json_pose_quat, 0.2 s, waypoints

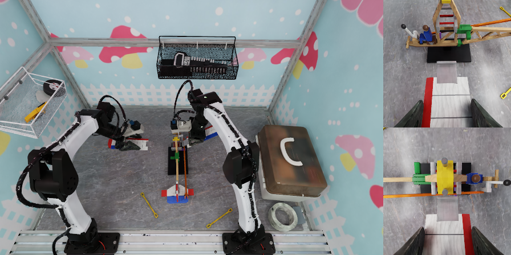R 382 -78 181, -1 31 -95, 100 6 1, 59. L 367 158 171, 5 -71 -70, -100 -7 0, 59. Camera -117 -75 883, 63 -1 -78, 0 -100 1
{"right": {"position": [0.382, -0.078, 0.181], "rotation": [0.112, -0.675, -0.721, -0.110], "gripper": 0.059}, "left": {"position": [0.367, 0.158, 0.171], "rotation": [0.265, 0.673, -0.629, 0.285], "gripper": 0.059}}

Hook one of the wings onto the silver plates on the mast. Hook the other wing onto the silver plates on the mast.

{"right": {"position": [0.381, -0.076, 0.179], "rotation": [0.114, -0.676, -0.720, -0.107], "gripper": 0.048}, "left": {"rotation": [0.265, 0.673, -0.628, 0.285], "gripper": 0.048}}
